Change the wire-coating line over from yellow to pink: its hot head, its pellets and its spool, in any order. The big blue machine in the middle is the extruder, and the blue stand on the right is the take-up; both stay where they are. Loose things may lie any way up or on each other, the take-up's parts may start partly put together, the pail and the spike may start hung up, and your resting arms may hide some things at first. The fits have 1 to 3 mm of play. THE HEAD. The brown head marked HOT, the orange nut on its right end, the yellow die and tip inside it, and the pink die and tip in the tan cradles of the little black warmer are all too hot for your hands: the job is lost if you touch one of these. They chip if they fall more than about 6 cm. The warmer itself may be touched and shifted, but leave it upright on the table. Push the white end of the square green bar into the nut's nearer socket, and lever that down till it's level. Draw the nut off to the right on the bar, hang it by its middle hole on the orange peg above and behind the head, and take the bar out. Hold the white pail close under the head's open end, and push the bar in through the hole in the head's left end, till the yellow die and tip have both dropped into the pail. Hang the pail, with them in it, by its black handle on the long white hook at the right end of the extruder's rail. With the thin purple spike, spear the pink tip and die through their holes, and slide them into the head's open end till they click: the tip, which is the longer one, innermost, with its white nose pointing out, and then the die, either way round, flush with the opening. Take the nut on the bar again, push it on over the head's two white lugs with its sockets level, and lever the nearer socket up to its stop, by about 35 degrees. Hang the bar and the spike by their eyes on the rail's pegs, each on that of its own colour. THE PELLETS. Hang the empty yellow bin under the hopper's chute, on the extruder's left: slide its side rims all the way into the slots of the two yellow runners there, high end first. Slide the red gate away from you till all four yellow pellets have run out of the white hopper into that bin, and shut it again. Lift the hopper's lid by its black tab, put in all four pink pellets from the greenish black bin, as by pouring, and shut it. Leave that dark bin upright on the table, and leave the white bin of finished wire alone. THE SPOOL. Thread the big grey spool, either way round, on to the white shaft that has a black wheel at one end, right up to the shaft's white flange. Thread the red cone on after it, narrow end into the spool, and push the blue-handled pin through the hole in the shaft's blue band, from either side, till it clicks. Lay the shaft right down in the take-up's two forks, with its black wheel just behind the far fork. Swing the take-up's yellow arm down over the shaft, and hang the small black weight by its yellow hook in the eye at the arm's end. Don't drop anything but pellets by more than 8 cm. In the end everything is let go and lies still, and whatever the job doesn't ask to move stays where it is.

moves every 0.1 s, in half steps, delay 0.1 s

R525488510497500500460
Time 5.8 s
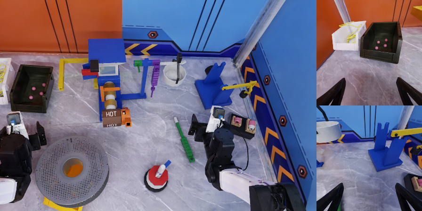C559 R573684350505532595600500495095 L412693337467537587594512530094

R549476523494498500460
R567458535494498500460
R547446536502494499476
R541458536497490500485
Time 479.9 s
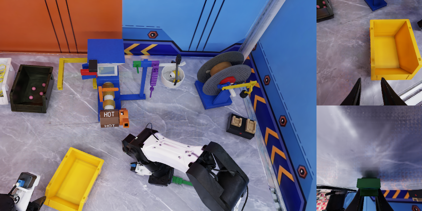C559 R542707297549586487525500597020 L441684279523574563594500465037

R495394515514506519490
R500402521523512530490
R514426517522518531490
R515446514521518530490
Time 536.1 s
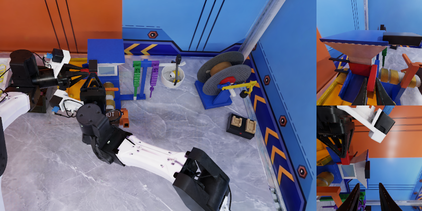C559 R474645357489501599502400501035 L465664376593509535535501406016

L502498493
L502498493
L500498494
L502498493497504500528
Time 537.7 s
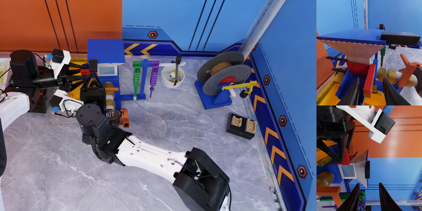C559 R474645357489501599502400501035 L465664375594510534534499406043

L500494503
hold
hold
hold
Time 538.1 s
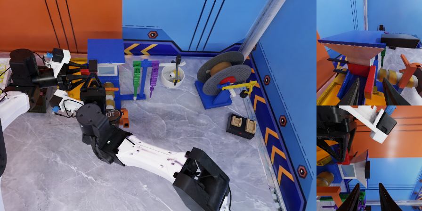C559 R474645357489501599502400501035 L465663375594509534534500406043

hold
L471500491
L442500482
L424500473499500498500
L412490468493488501500
L419476462487480503500
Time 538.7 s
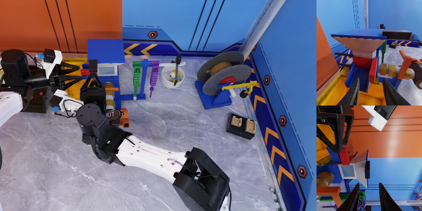C559 R474645357489501599502400501035 L455666374593510536536498407043

L435450456483472504500
L444430456481464506500
L445434461480458507500
L440448465474454507500
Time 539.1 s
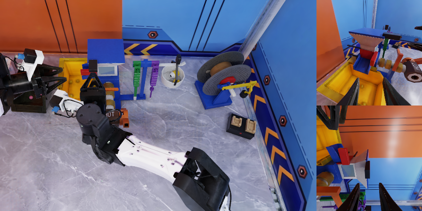C559 R474645357489501599502400501035 L445657368587515547549492413043

L436462468470452505500
L433470468467450505500
L433466468467450505500
L433458465470450505500
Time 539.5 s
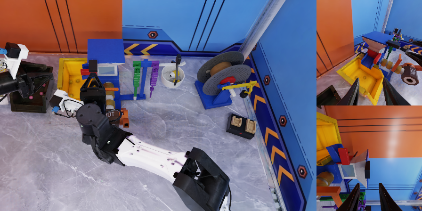C559 R474645357489501599502400501035 L436650364574524562566485427043

L433452465473450505500
L437448467477452507500
L451456477483462504500
L456458477484464506500
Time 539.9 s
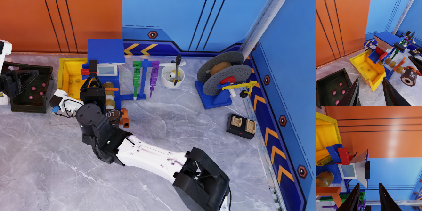C559 R474645357489501599502400501035 L428644360560534573580480444043

L458468476483466504500
L458468476484466503500
L466468479490474504500
L470466481494476505500
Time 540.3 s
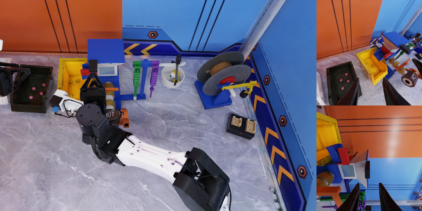C559 R474645357489501599502400501035 L423642358550542576586476456043

L473468481495478504500
L473468481495478504500
L473462481498480504500
L473460481500480506500
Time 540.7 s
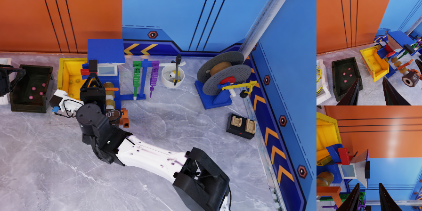C559 R474645357489501599502400501035 L421642357544547577590475464043

L474460483500480506500
L477462483501482504500
L481464487503486503500
L485468489504488502500
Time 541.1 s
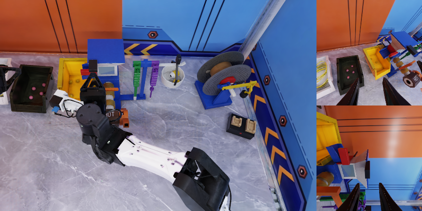C559 R474645357489501599502400501035 L419641356540549577592475468043

L488470489505490503500
L489470491507492502500
L489468491507492502500
L492470491507494502500
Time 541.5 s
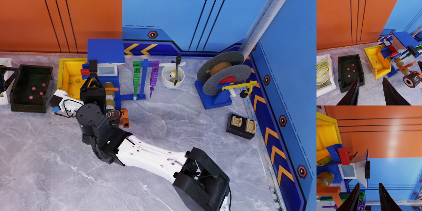C559 R474645357489501599502400501035 L418639355538549578592475471043

L496480495505496503500
L497492500
L498500504
L498502504
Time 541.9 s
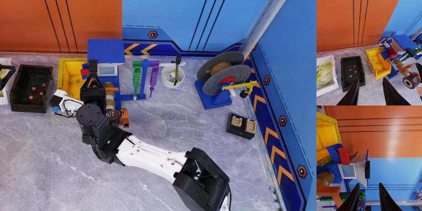C559 R474645357489501599502400501035 L417637354536548580593477472043

L501502504
L501502504
hold
hold
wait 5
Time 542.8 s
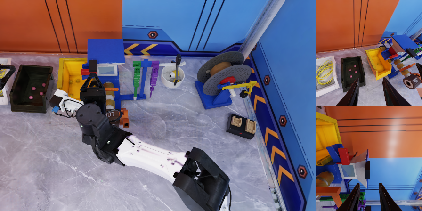C559 R474645357489501599502400501035 L417636354536548580593477472043

hold
hold
hold
hold
hold
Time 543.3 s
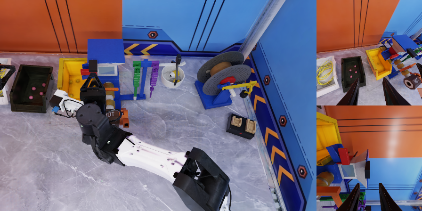C559 R474645357489501599502400501035 L417637355536548580593477472043

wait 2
R495504507
R494506511498500501500
R490508516
R489508518498502501500
R490504522
R494498524
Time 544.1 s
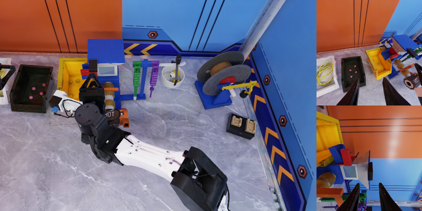C559 R473647358489502599500400502035 L417637355536548580593477472043

R498494525
R498492523
R496494517
R494496511
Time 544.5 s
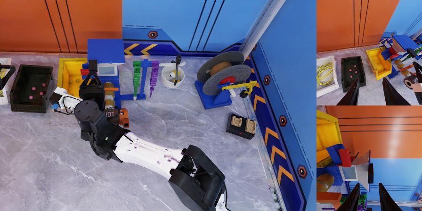C559 R473646360490502599501400502035 L417637355536548580593477472043

R494498508
R494496508
R497496508
R498496507
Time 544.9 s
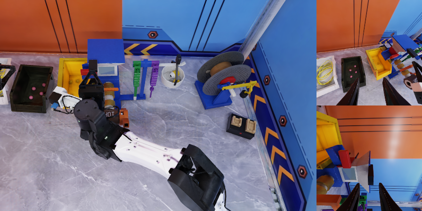C559 R473646361489502599501400502035 L417637355536548580593477472043

R500498503
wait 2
R498500504
R499500511
R498500513
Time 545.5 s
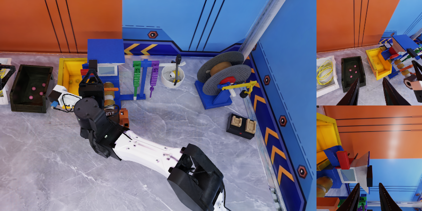C559 R472646362489501599502400502035 L417637355536548580593477472043

R500500516
R499502517
R499500514
R499500514
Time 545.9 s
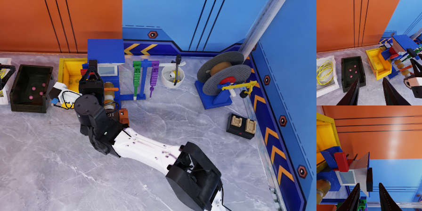C559 R472646365490501599502400502035 L417637355536548580593477472043

R499500514
R498500513
R499500514
R497502515
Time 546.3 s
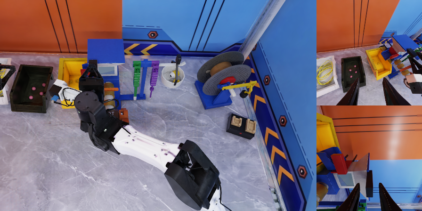C559 R472646367489501599502400502035 L417637355536548580593477472043

R499500514
R499500514
R499500514
R498500513
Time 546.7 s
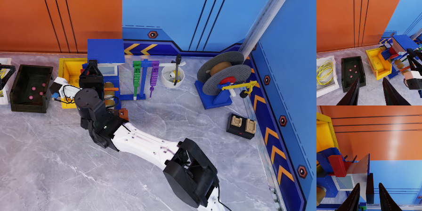C559 R472646369489501599502400502035 L417637355536548580593477472043

R499500508
hold
hold
hold
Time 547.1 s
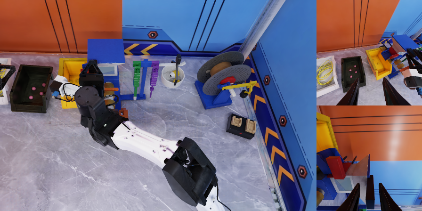C559 R472646370489502599502400502035 L417637355536548580593477472044

hold
R500498500500500500481
R500500500500500500481
R500500500500500500489
hold
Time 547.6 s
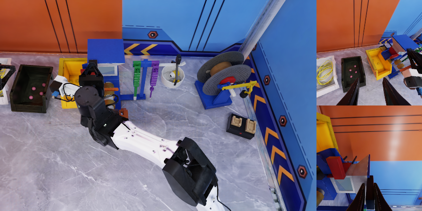C559 R472646370489502599502400502017 L417637355536548580593477472044

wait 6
R504476499499500517500
R510452496499500533500
R516432497498500547500
R522416494500500555500
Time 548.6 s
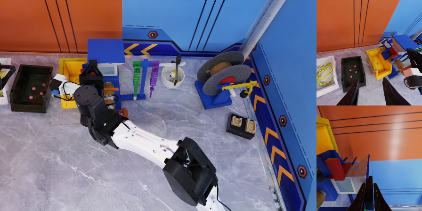C559 R471646371489503599511401504016 L417637355536548580593477472044

R528408492500500558500
R532398491501500562500
R536390490502502564500
R539390490504502565500
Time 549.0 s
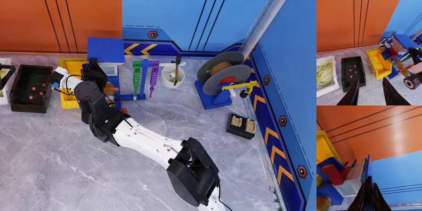C559 R472642371488504599533406508016 L417637355536548580593477472044

R543396492502502564500
R546404492501502562500
R547414493500502561500
R549422492500502561500
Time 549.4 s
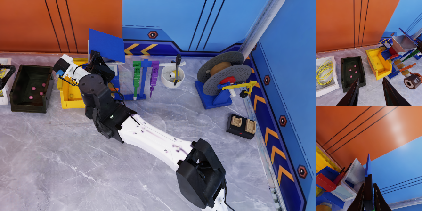C559 R476635371488504599556418510016 L417637355536548580593477472044

R550432491499502559500
R552442490497502558500
R555452490496502556500
R555460490495502555500
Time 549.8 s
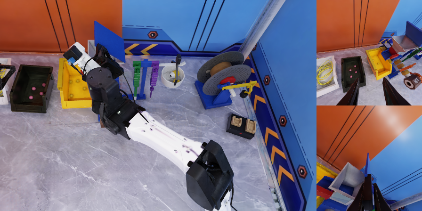C559 R481629372488503599576436511016 L417637355536548580593477472044

R555462490495502555500
R555462490496502556500
R556462491496502556500
R556464491496502556500
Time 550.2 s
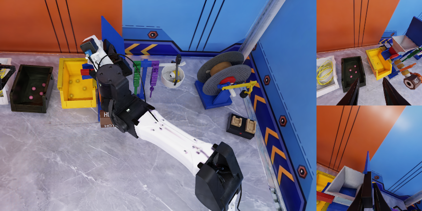C559 R487627373488503599589457512016 L417637355536548580593477472044

R557466490497502558500
R557468490497502558500
R557472490497502558500
R553470491500502558500
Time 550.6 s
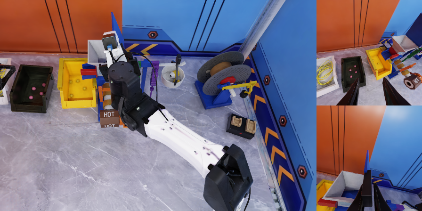C559 R493626373488504599598482512016 L417637355536548580593477472044

R549476492500502555500
R544476493499500551500
R539478493501500544500
R535478491501500538500
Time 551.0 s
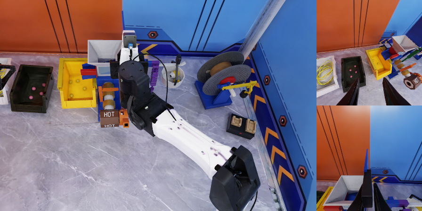C559 R499626375489504599599504511016 L417637355536548580593477472044

R531478489503502534500
R531480489503502531500
R532482491502502530500
R531478489503502524500
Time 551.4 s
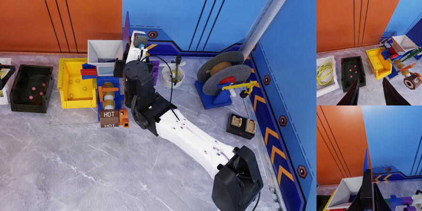C559 R501628375489505599598518510016 L417637355536548580593477472044

R524474488504500517500
R519472486505500512500
R518472484505500506500
R518472484507502505500
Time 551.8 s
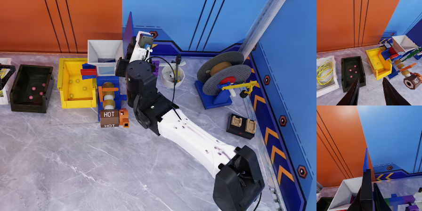C559 R502628376489505599597523510016 L417637355536548580593477472044

R518472484507502505500
R515472487507502505500
R509478492
R506492498
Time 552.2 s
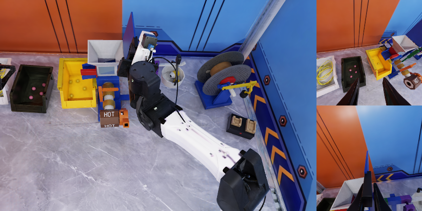C559 R504624374488502599596526511016 L417637355536548580593477472044

R500506500
R498512501
R498508501
R498508501
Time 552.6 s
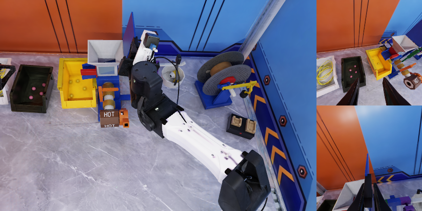C559 R504623374488501599596526511016 L417637355536548580593477472044

R498508501
R498508501
R498506501
R498508501
R498506501
R498506501
R498506501
R498506501
R498506501
R498506501
R498506501
R498506501
R498506501
R498506501499500498515
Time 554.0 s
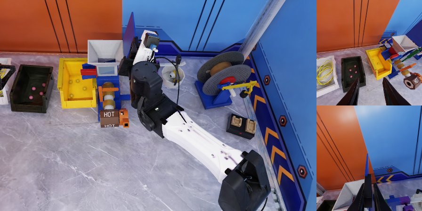C559 R504623374489501599596526510016 L417637355536548580593477472044

R498506501499500498515
R497506500499500498509
R497506500
R497506500
